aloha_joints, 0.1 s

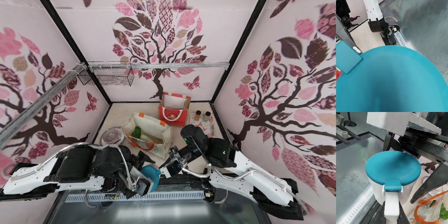R joints 57 54 69 -53 -48 -50, 24 -42 346, -33 84 -42, 83 48 30, 14. L joints -84 66 86 -69 8 36, 7 26 326, -6 -67 -74, -86 41 -30, 95. Camera -57 -59 799, 64 -2 -77, -3 -100 0
[-1.466, 1.146, 1.502, -1.199, 0.147, 0.621, 0.99, 0.998, 0.950, 1.204, -0.928, -0.835, -0.869, 0.14]

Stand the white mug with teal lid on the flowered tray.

[-1.453, 1.153, 1.549, -1.262, 0.148, 0.627, 1.00, 1.000, 0.940, 1.201, -0.911, -0.840, -0.870, 0.00]
